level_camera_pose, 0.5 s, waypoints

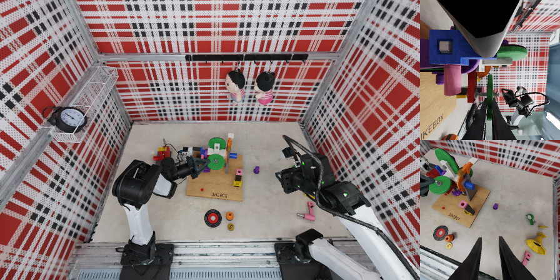R 272 628 355, -24 70 67, 94 0 34, 30. L -14 718 468, 93 -2 37, -2 -100 -2, 9. Camera 880, 0 77 64, 100 0 0
R568657339476570567594500534030 L496679367593498537498400498009

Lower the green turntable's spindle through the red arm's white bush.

L496681367593498538499400498000
